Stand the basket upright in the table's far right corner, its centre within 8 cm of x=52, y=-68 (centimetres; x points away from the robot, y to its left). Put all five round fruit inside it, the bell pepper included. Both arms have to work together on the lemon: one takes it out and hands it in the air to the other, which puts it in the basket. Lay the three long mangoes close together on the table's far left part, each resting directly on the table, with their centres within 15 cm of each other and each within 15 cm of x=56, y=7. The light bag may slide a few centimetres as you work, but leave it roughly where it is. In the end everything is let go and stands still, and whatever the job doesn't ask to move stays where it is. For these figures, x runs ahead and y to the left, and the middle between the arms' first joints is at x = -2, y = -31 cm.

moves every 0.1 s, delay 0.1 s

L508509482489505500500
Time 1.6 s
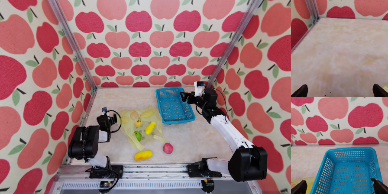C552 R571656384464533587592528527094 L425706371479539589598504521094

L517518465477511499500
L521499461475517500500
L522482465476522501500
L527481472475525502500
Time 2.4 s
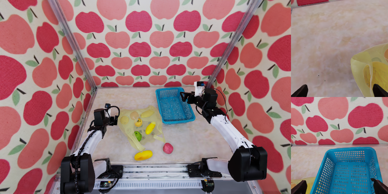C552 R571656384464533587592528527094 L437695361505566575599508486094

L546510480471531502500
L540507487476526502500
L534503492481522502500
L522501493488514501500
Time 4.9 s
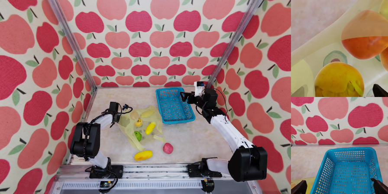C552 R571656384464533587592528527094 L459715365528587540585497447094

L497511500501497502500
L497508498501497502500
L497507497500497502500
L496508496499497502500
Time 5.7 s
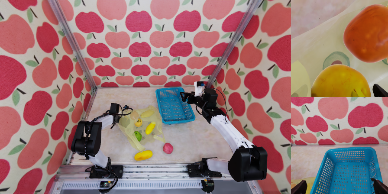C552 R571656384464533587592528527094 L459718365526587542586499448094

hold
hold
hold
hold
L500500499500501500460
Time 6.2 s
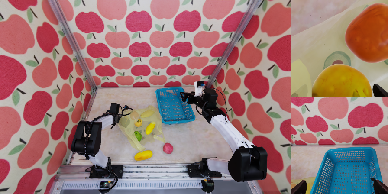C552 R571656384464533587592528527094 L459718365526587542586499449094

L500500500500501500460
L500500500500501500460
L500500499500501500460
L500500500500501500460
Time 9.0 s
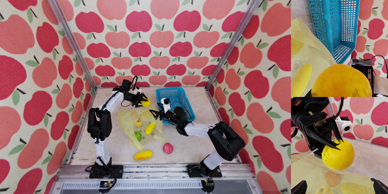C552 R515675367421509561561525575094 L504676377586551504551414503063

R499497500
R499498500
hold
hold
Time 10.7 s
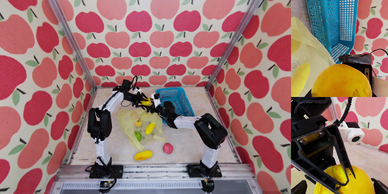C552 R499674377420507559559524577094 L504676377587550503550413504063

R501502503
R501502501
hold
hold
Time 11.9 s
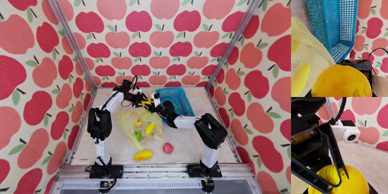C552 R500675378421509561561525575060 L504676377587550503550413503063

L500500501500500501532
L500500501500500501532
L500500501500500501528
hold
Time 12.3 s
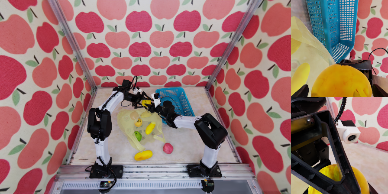C552 R500675378421509561561525575060 L504676377587550503550413504093

hold
hold
hold
R499508497498498497490 L485495492500503501500
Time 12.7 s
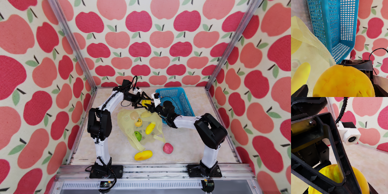C552 R500674378421508561561525576060 L504676377586550503550414504094

R497516493496496494490 L470492483500507503500
R511524499493494488490 L453484482510510505500
R526531505490493482490 L440477485520512506500
R550530518488494476490 L451489465526516509500
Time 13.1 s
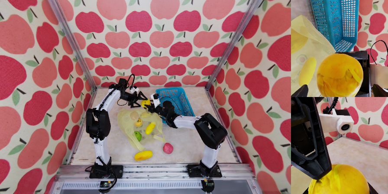C552 R500678377419514557558525577060 L495673375585553502553416496094

R568521528489495474490 L466499444529520512500
R574510530490494474490 L486510424530524514500
R574506526491492474490 L497517421531525515500
R569512525490491473490 L503526426531525516487
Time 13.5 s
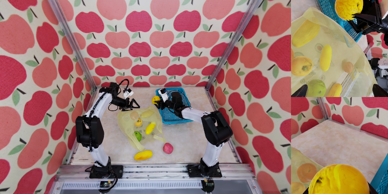C552 R522684392426537556565519574060 L485673358578562502559427466094

R567522525488491472490 L504532432532524516487
R558548527485492472490 L504534438532522516492
R551569526482493471490 L503534441532520516500
R527581521483493475490 L503533444532517516500
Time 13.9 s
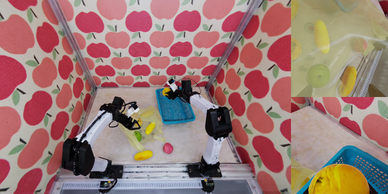C552 R543684410436554555567504574060 L488683332568574500555450433081

R509579520486494477490 L502533446532515516500
R494571508490494484490 L504532447530516514500
R488563501492495489490 L506530448527516511500
R490549493493496493490 L506524460521513507500
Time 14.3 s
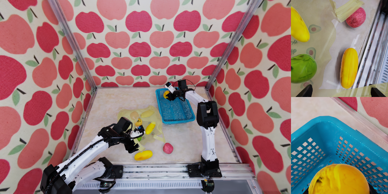C552 R546707419445570545564501577060 L491693307557582506536482409081

R493536495495497495490 L506519470516509504500
R497518498498498497490 L503511492510500501500
R499506499 L502506503506495500500
R500502498 L501503510503492499500
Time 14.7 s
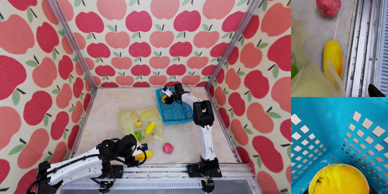C552 R544718418446574541563502578060 L492697294554584509519498402081

R500504496498499497490 L501503509502493498500
R500504495498499497490 L502502507501495498500
R500505495498498497490 L502502505501496498500
R500506494497498498490 L502502503501497498500
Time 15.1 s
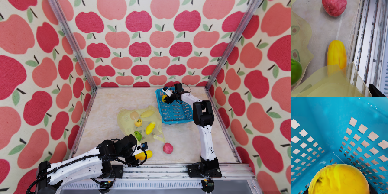C552 R544718419447573542563501578060 L492698295553584512523499403081

R500505494497499498490 L501502502
R500504495
R500503496
R500503497
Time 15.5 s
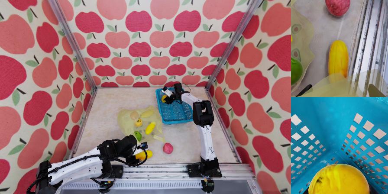C552 R544718418448575541562500578060 L493699296553583514526500403081

R500502498
R500502498
R501502499
R501501499
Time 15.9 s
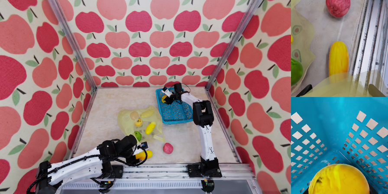C552 R544719418448575540562501579060 L493698296554583514526500403081

hold
R501501500500500501526
R500501500500500501526
R500501500500500501523
hold
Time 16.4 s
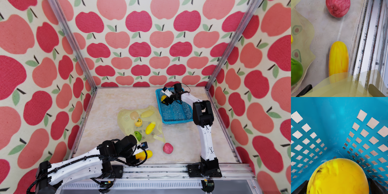C552 R544719418448575540562501579085 L493698296554583514526500403081

hold
hold
R504493493498499500500 L511505505502500496500
R507485486496499500500 L522510511504500492500
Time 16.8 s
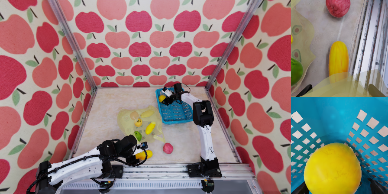C552 R544719418448575540562501579085 L493699296554583514526500403081

R511467482496499500500 L525525512503500493500
R515446481 L524535511502501496500
R517426486503499501500 L520537507501501498500
R517415491506499502500 L518532505501501497500
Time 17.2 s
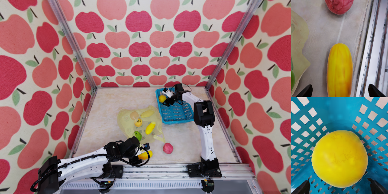C552 R546717413449579534562506578085 L496710298553583514526499403081

R512424495507499502500 L515521504502501497500
R508439497506499502500 L513514504502501496500
R504459495504498502500 L511505504502500496500
R502471495503498501500 L508501503501500497500
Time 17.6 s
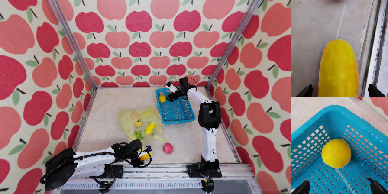C552 R550700413449577538563503578085 L497720298552585512525499403081

R501474496504499501500 L507497502
R501473499505499501500 L505498501
R501472500505499502500 L504499501
R500472500505499502500 L504499501
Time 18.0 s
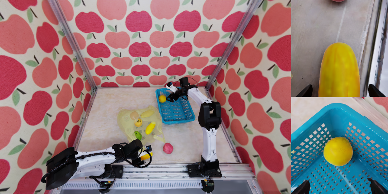C552 R551700412449578537562504578085 L498720299553584513525499403081

R500474500505499502500 L503499500
R500480501504499501500 L503498500
R500490501 L503498500
L502498501
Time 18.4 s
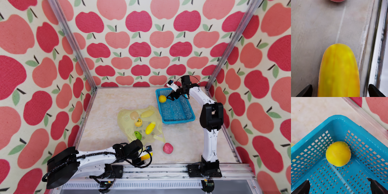C552 R551693412447575540561501579085 L499720298553584513525499403081

R500505500 L501498501
R500505500 L501498501
R500504500 L501498501
R500504501 L501498501
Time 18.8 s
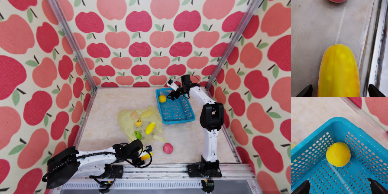C552 R551692412447575540561501579085 L499720298553584513525499403081

R500504501 L501498501
R500504501 L501498501
R500504501
R500504501
R500504501
R500505500
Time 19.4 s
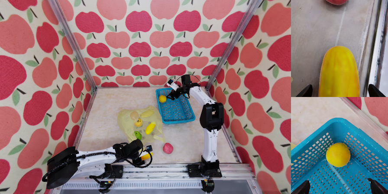C552 R551692412447575540561501579085 L500720299554583513525499403081

R500505500
R500505500 L500501499500500500460
R500505500 L500500499500500500460
R500505500 L499500499500500500460
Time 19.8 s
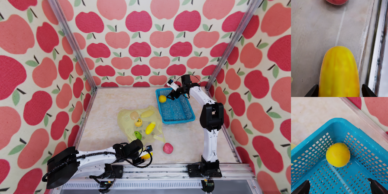C552 R551692412447575540561501579085 L500720299554583513525499403053

R500504500 L499501500500500500460
L499500500500500500463
L500500500500500500462
L500500499500500500463
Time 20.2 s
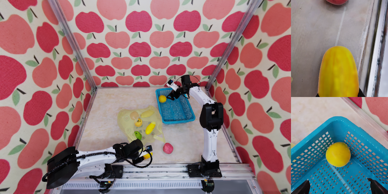C552 R551693412447575539561501579085 L499720299554583513525499403039

R499492500500504500508 L489491496498499505490
R499484500500508499508 L479482493495497511490
R486481487499512498505 L484454499497495507490
R474477475498514497500 L491434506500494502490
R460475460498514497500 L483436528502489499490
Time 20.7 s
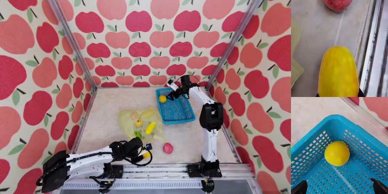C552 R550694411451577540566503575093 L499709298553584513526498403039

R454471456500514498500 L473448547503484499490
R458475457501516498500 L458476562501480502490
R464481460500518498500 L455492564500481502490
R466486461500519497500 L455503565500483502490
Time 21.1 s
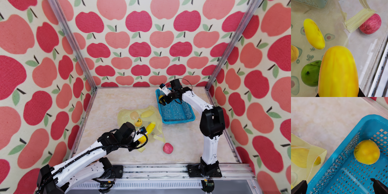C552 R533690395456581539571504570093 L490690317552580531549501413039

R466488461500519497500 L458506566501484500490
R465487460500519497500 L462505568502485499490
R466485460500520497500 L463502572504484498490
R468486459500520497500 L464498576506484497490
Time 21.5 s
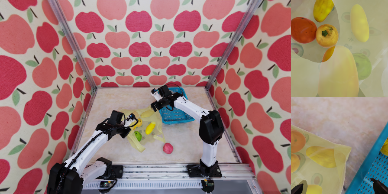C552 R518691380464584540578504563093 L472695337539584539571499430039

R470486458500520497500 L462499577507483498490
R469484461501520498500 L461501576506482498490
R466484463502519498500 L460501576506481498490
R461491468502517499500 L458502576505480498490
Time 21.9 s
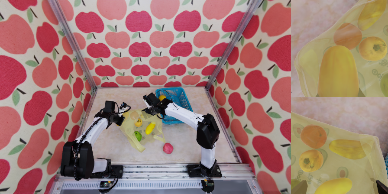C552 R504690364471587541584503554093 L458697360530583547585499447039

R457504470501515499500 L455503576504478499490
R467520479500513497500 L453505575503477500490
R477527488500512497500 L452507574503476500490
R494525499501510497500 L451508572502475500490
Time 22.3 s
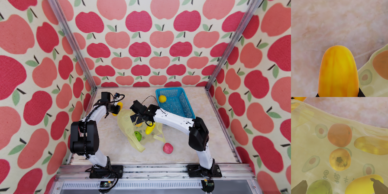C552 R488692353474587542588503548093 L444699383520582553594499467039

R503519506502509497500 L450509571501475500490
R506507509504507499500 L449511571501474501490
R505502508504506499500 L449515568501474501490
R506502507504505498500 L452523565501475500490
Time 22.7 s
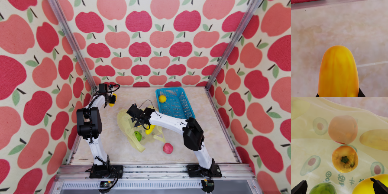C552 R486698352478588541590503544093 L430701407507580559599499490039

R507501506504504498500 L455529564501476500490
R507501506504504498500 L465537551501481500490
R506501505503504498500 L475543537500485500490
R506500504503503498500 L484543518498490500490
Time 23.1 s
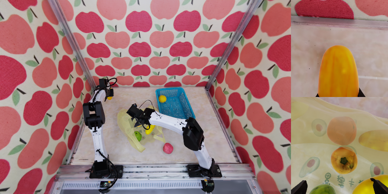C552 R486699353478588542591502542093 L418709428495578562600498510039

R504500503502502499500 L489537512498493501490
R503500501 L492522508499495502490
L493509507501497502490
R500498500 L494502506502498502490
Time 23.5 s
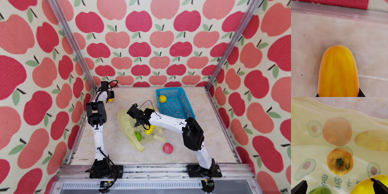C552 R487699353481587545591499540093 L416719431493581558599498515039

R499498500 L495503505502498502490
R499498500 L495503504
L495503504
R500498500 L496504503
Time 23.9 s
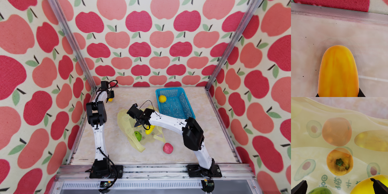C552 R487699354481587545592499540093 L416719431492580559599499516039

R500498499 L497505502
R500498500 L498506501
R500498500 L499505500
R500498500 L500502499
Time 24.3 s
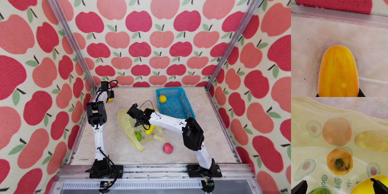C552 R487699354481587545592499540093 L415719432490579560599500517039

R500498500
R500498500
R499498500 L500501499499500500536
R499498499 L500501499499500500536
R499498499 L500501499499500500531
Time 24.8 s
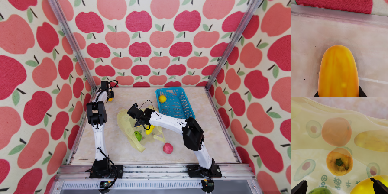C552 R488699354481587545592499540093 L415719432490579560599500517057

R499498499
R499498499
R499498499
R499498499
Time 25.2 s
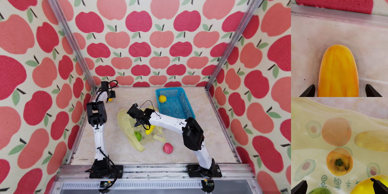C552 R488699354481587545592499540093 L415719432490579560599500517073

R495507505501500502500 L501493492498500499500
R490516510502499504500 L502485486496500499500
R490532513502499503500 L503466480497500499500
R494548514500500501500 L504446477
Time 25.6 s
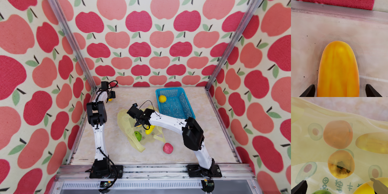C552 R486700355479586546592501540093 L415721430490582557599500517073

R495555512499500498500 L504426479
R497557510498499497500 L504415483505500500500
R498548506498499497500 L503428487506500500500
R498537504498499497500 L502443490505500500500
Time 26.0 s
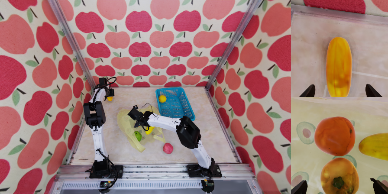C552 R486712358480586546592501539093 L416706426490582557598500517073

R498526503 L502463492503500500500
R498520501 L502473494
R499517501 L501477495
R500516501 L501475497504501500500
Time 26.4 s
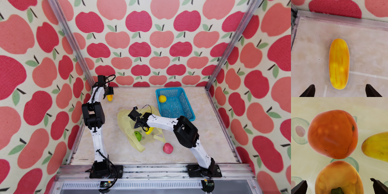C552 R486716359480586546592501539093 L416700424490582556598500517073

R500516500 L501474499505501500500
R500516500498498498500 L501474499505501500500
R501515500498499498500 L501476499505501500500
R501509500 L501483499503500500500
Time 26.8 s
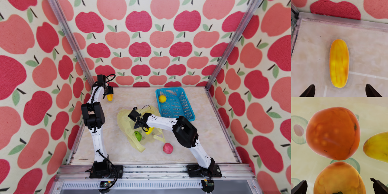C552 R485718359480587545592500539093 L416697424490581558598500517073

R500503500 L501495499
L500506499
L500510499
L500510499
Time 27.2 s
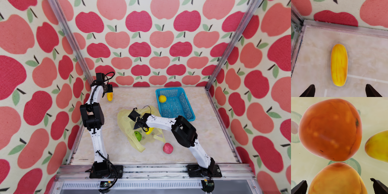C552 R486720359481588545592500540093 L416691424490579561598500517073

L500510499
L500510499
L500509499
L500509499
L500508499
L500508500
L500506500
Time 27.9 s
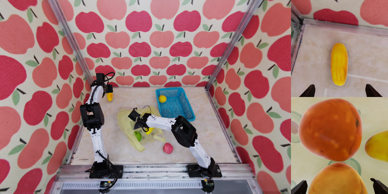C552 R486720359481588544592500540093 L416692423490579560598500517073

L500505501
L500505500
L500503500
hold
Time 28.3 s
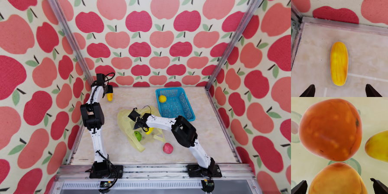C552 R486720359481588544592500540093 L416694423490580559598500517073

hold
hold
R500499500500500500460
R500499500500500500460
R500499500500500500460
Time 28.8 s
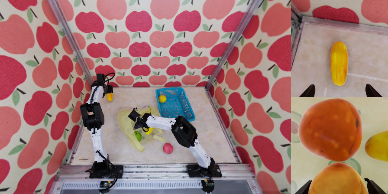C552 R486720359481588544592500540066 L416694423490580559598500518073

R500499500500500500460
R500499500500500500460 L500498501
R500499500500500500460 L500498501
R500499500500500500460 L500498501
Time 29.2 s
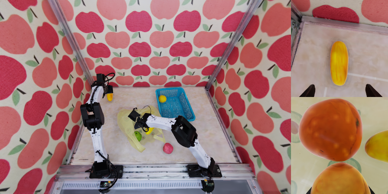C552 R486720359481588544592500540053 L416694423490580559598500518073

R501486497499496498490 L510496495502504501507
R503473494498493496490 L521494490504507501507
R515453500498489498490 L538494473503512501500
R527437507499486500490 L551478466506516501500
